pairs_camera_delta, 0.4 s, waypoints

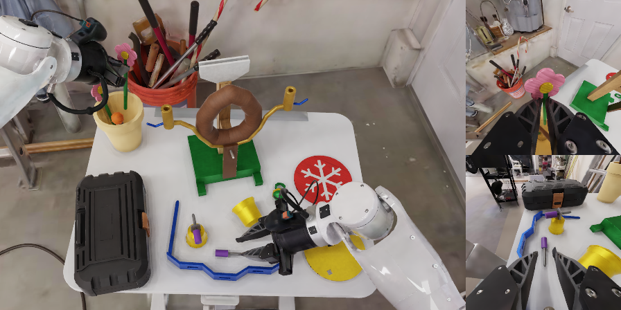R 18 185 873, -79 34 51, 0 -83 56, 25. L -222 -176 895, 44 -9 89, 78 53 -33, 8. Camera 868, 3 -56 -83

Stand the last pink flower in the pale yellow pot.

R: position x=+0 y=+0 z=+0 rotation rx=-0.1 ry=+0.1 rz=+0.4 | L: position x=+0 y=+26 z=+38 rotation rx=-0.3 ry=-0.2 rz=+0.0 grip=-6
